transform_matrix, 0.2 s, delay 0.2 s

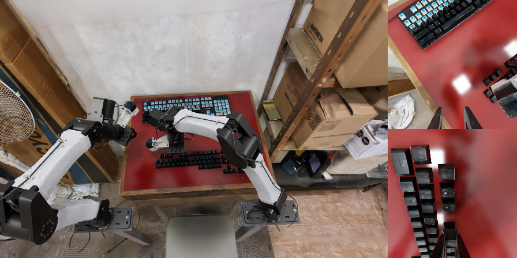R 256 37 41, 3 1 -100, 100 2 3, 14. L 285 207 147, 45 -30 -84, -56 -83 0, 26. Camera -164 -28 853, 54 -1 -84, -4 -100 -1
right matrix: -0.022 0.999 0.030 0.256 1.000 0.022 0.013 0.037 0.012 0.031 -0.999 0.041; gripper: 0.014
left matrix: 0.699 -0.557 0.449 0.285 -0.469 -0.831 -0.301 0.207 0.540 0.000 -0.841 0.147; gripper: 0.026

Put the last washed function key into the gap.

right matrix: -0.039 0.999 0.029 0.257 0.998 0.038 0.042 0.045 0.041 0.031 -0.999 0.044; gripper: 0.010
left matrix: 0.698 -0.558 0.448 0.285 -0.469 -0.830 -0.301 0.207 0.540 0.000 -0.842 0.147; gripper: 0.027
